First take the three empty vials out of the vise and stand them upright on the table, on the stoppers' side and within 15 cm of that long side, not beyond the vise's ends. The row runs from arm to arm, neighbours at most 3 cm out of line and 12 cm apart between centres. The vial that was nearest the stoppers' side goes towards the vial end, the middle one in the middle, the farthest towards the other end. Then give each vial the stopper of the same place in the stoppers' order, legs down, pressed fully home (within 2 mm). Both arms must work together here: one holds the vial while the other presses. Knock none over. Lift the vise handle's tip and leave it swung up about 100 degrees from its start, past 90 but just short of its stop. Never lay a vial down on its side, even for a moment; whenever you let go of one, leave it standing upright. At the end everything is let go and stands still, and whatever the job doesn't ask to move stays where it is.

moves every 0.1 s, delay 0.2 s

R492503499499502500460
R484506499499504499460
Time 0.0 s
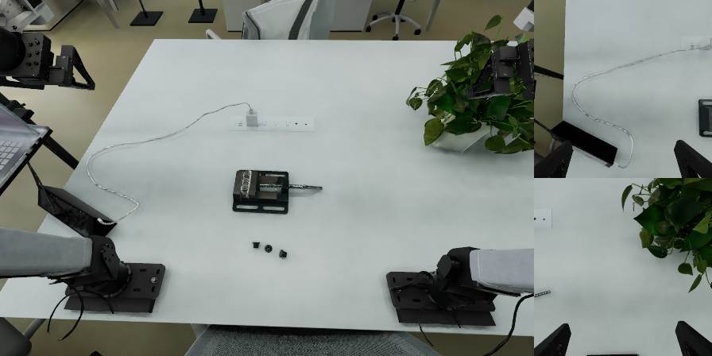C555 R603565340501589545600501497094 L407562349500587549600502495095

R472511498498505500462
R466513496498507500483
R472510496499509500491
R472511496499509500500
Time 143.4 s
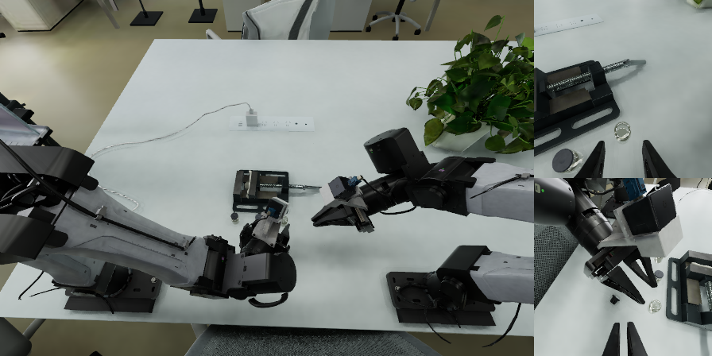C555 R524611299416551481478500597008 L507627307543548576587502450036

R500503502500503496520 L493493499500500501500
R499506503500506493520 L487486496500499502500
R498509505501511488511 L480476503500501499500
R497511506502515483500 L476467510500502495500
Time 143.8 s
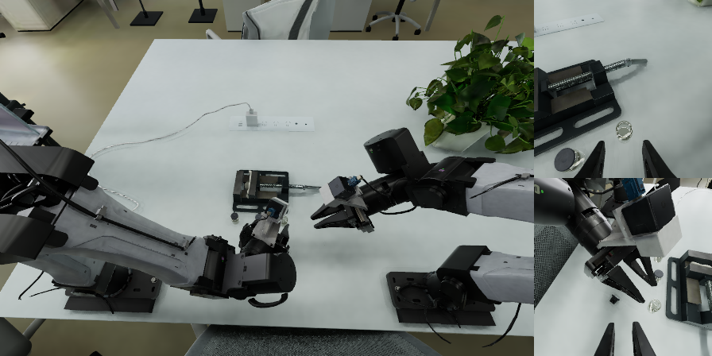C555 R524612299417553482479500598028 L505628307542549577586505450036

R496510506503517481500 L469470519499502494500
R497510508503519481500 L469476522499503495500
R498506511503517484500 L477483517498504496500
R499505511503517485500 L478487515498506497500
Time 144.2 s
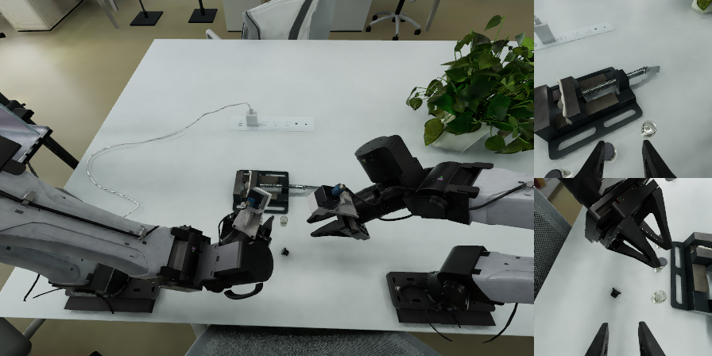C555 R522616297426566490488502599028 L494619312542547578587504451036

R498504510502516484500 L478487515498506497500
R497504507502515485500 L477488515498506498500
R497505506501515484500 L477488514498507498500
R498506505501515484500 L475491514498508499500
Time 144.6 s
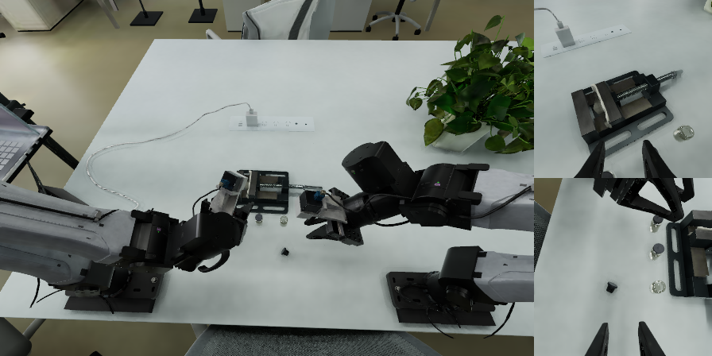C555 R521618297436577498499501600028 L483617318542547577587504451036

R498504505501514485500 L476496511497508500500
R498504504501514485500 L476496512498505500500
R498504503500515484500 L476496513499502499500
R498503503500513486500 L480498511
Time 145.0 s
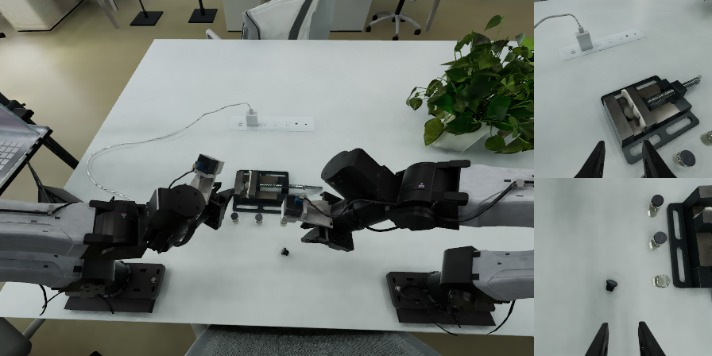C555 R519620296448585503509501600028 L473614325542548577587503450036

R498503502500514484500 L491499504499503498500
R498504501499515482500 L502498498499505498500
R496504498498515480500 L507498496499505498500
R497505498497516479500 L506497497499504497500
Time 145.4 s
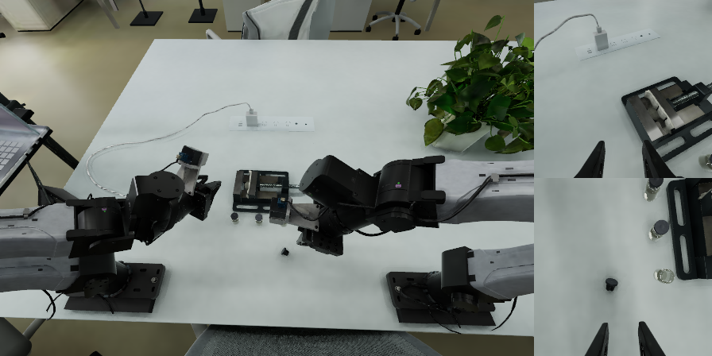C555 R517621295462592506519502598028 L467614329540548578588504453036

R500506497496517478500 L506496497499503496500
R501506497496517478500 L506496497499503496500
R500507496496516479500 L505495498500502496500
R501508496496515481500 L504496499500502497500
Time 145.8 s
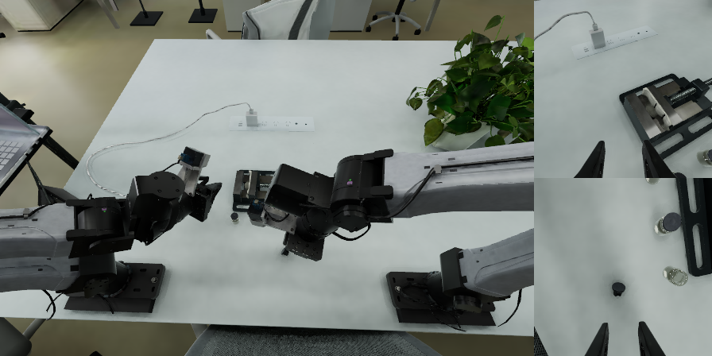C555 R512623293481598503532503595028 L467614328541549577587504451036

R504506498498511486500 L502497500
R504505500500507491500 L501497500
R504504501501504495500 L500498501
R499504502502502497500 L500498501
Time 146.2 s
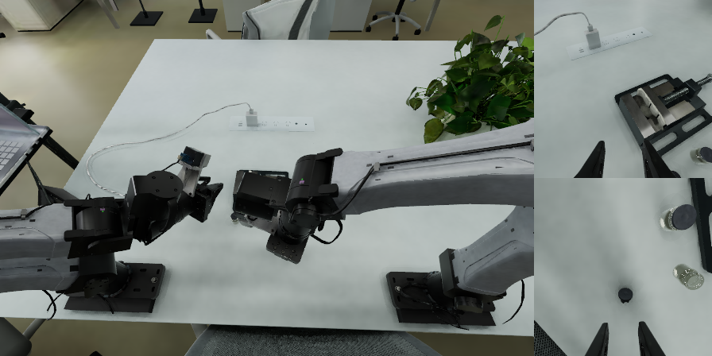C555 R510626291493600500542503591028 L468614327544549576586502449036

R496505503502501498500
R494506504
R492506504503500500500
R492503504
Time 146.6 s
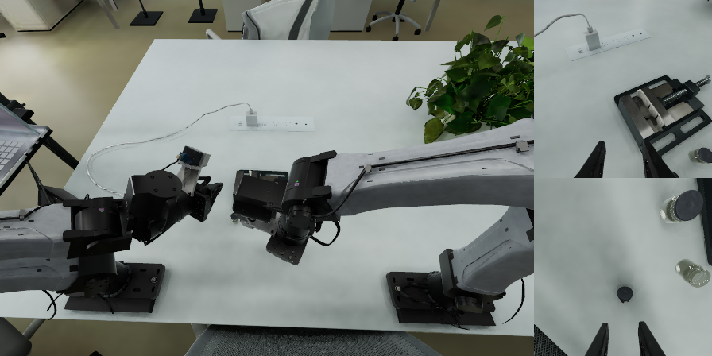C555 R510628291496600499544503590028 L468613328544548576586501449036

R494501503
R496500503
R498500503
R499500503
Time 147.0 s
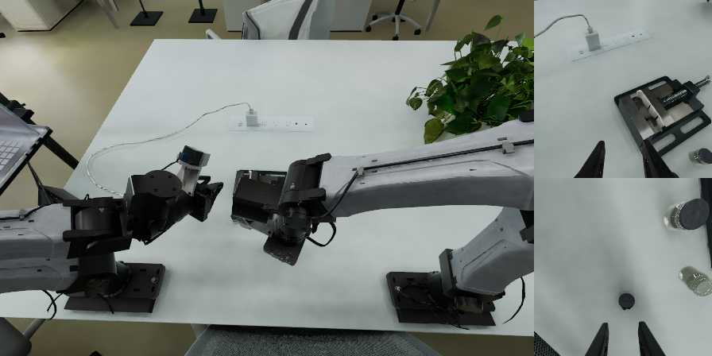C555 R509629291494600500543503590028 L468613328544548576586501449036

R499500503
R499500503
R500500502
R501500502
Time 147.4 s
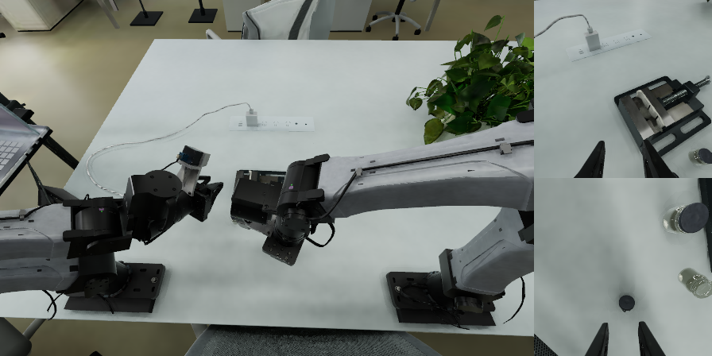C555 R508629292494600501543502590028 L468613328544548576586501449036

hold
hold
hold
hold
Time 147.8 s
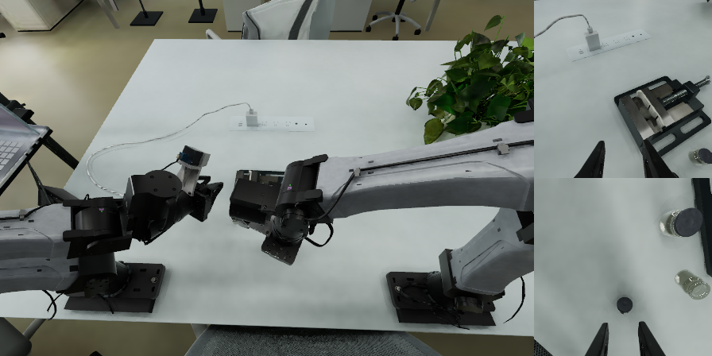C555 R508629292495600502544500590028 L468613328544548576586501449036

R498505501500503501500
R496510502500506502500
R497516502500507502500
R499520502500506502500
R502519501500504500500
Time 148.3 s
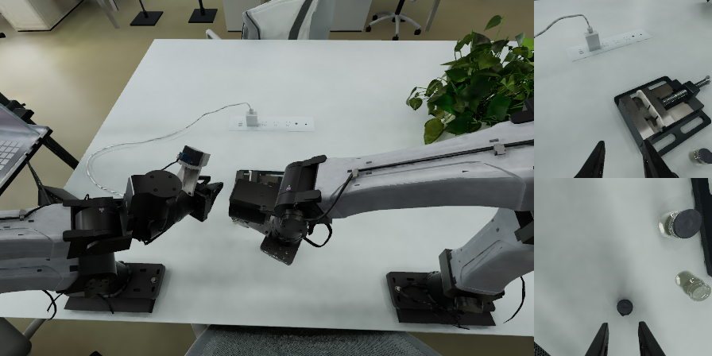C555 R507630293493600503547501588028 L468613328544548576586501449036

R504517500
R504515501
R506514500
R506512500
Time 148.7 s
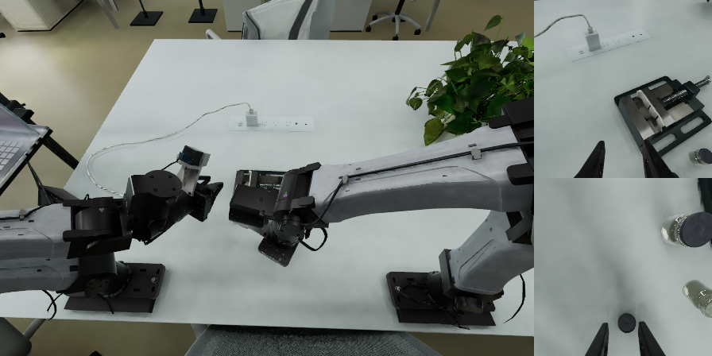C555 R506634293493600503549501587028 L468613328544548576586501449036

R507512499499500498500
R509512499499500497500
R510512498499500497500
R510511498499500497500
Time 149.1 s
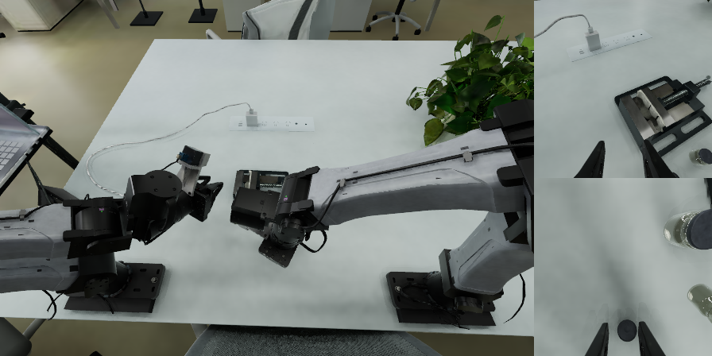C555 R506636293493600503549501587028 L468613328544548576586501449036

R509508499
R507507499
R507506499
R507506499
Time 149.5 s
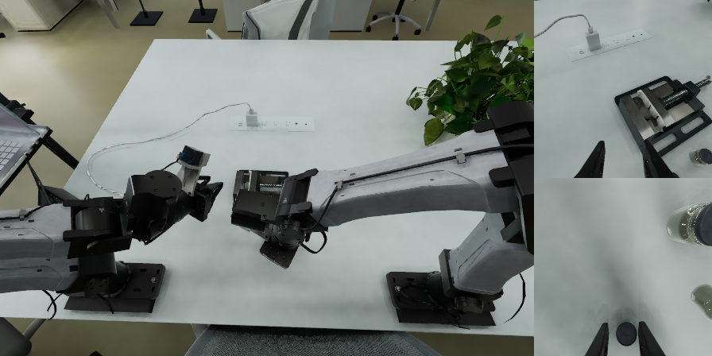C555 R507637293493600503549501587028 L468613328544548576586501449036

R506505499
R504503500
R502502500
hold
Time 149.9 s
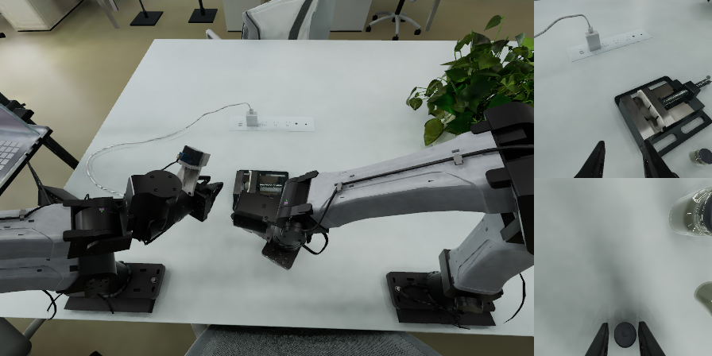C555 R509638292495600502549500587028 L468613328544548576586501449036

hold
hold
R500500500500500500481
R500500500500500500481
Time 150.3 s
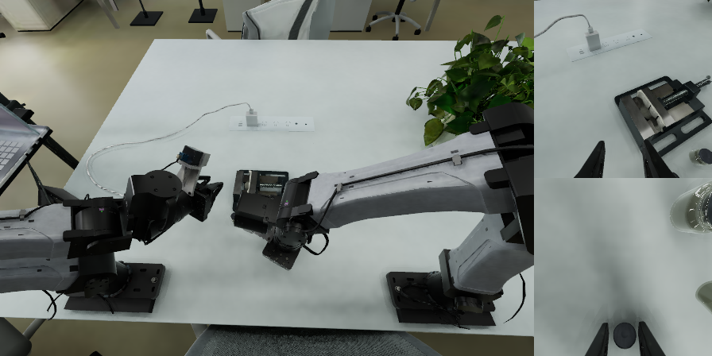C555 R509639292495600502549500587028 L468613328544548576586501449036

R500500500500500500489
R500500500500500500495
R500500500499500500495
R500500500500500500495
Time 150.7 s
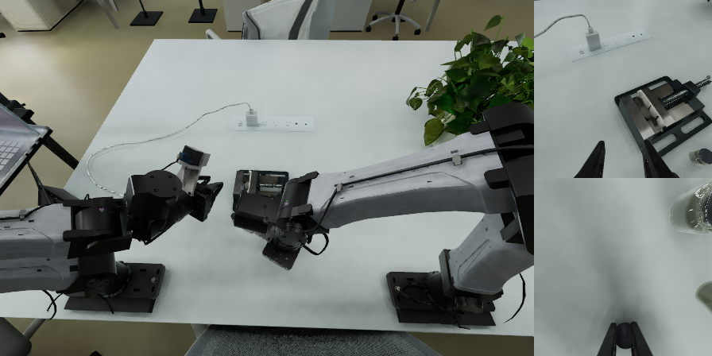C555 R509639292495600502549500587014 L468613328544548576586501449036

R504490498499500498504
R508481497499500497500
R506467499500498500500
R501454502502496505500
R492450506506492514500
R487452509509489521500
